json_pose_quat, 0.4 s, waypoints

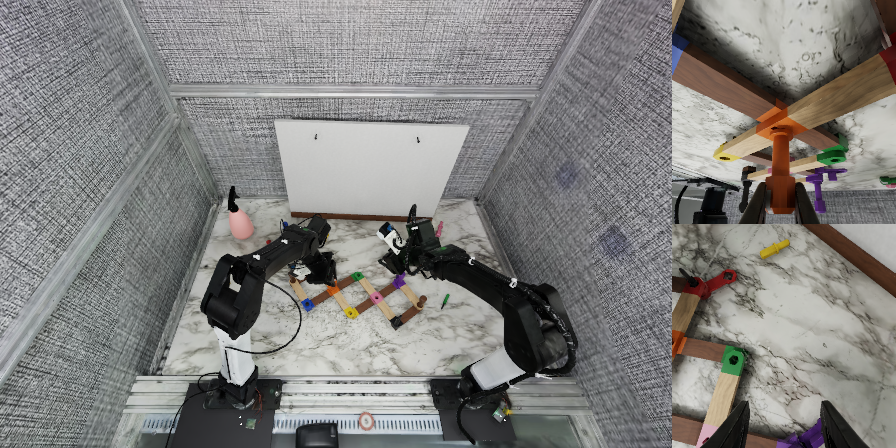R 368 -107 123, 48 48 -74, 71 -71 0, 50. L 302 68 81, -9 -45 -89, 98 -20 0, 19. Camera -124 59 886, 64 0 -77, 0 -100 0
{"right": {"position": [0.368, -0.107, 0.123], "rotation": [0.137, -0.861, -0.358, -0.334], "gripper": 0.050}, "left": {"position": [0.302, 0.068, 0.081], "rotation": [0.149, 0.754, 0.613, -0.180], "gripper": 0.019}}

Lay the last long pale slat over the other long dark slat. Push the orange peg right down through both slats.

{"right": {"position": [0.369, -0.107, 0.123], "rotation": [0.135, -0.862, -0.358, -0.332]}, "left": {"position": [0.301, 0.068, 0.081], "rotation": [0.149, 0.754, 0.615, -0.177], "gripper": 0.035}}
